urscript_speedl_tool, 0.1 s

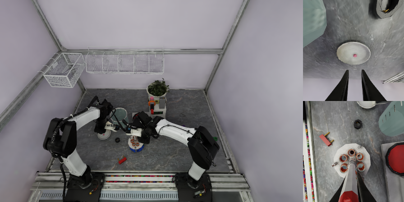R -72 784 346, -44 90 4, 9 0 100, 19. L -342 821 423, -27 96 0, 0 0 -100, 26. Camera 886, 0 77 64, 100 0 0

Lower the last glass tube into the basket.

speedl(in_tool([0.001, -0.004, -0.002, 0.00, 0.00, 0.00]), a=5) # right
rq_move(255) # right
speedl(in_tool([0.000, 0.000, 0.000, 0.00, 0.00, 0.00]), a=5) # left
rq_move(184) # left
